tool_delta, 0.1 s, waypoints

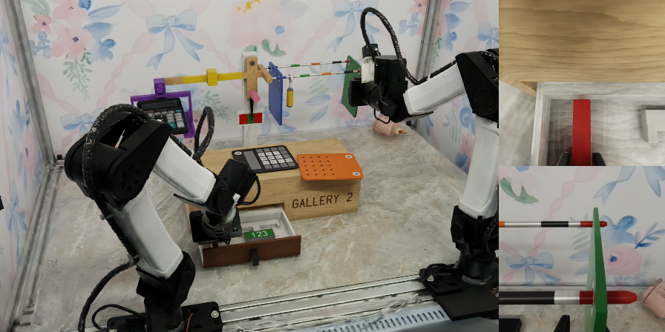R 281 451 1245, -20 14 97, 98 -1 21, 17. L -81 668 888, -15 77 62, 97 1 23, 12. Camera 701, 0 49 87, 100 0 0

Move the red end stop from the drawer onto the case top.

R500456498501500500486 L506493485500500500488
